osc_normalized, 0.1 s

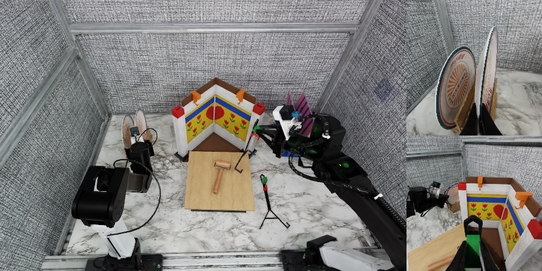R 307 -122 355, 63 76 -18, 77 -64 0, 16. L 447 335 150, 92 33 -19, 33 -94 -4, 5. Camera -151 66 873, 65 -1 -76, -2 -100 0

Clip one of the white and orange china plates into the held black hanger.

[0.000, 0.000, 0.000, 0.000, 0.000, 0.000, 1.00, 0.000, 0.005, 0.018, 0.001, 0.012, 0.001, 1.00]
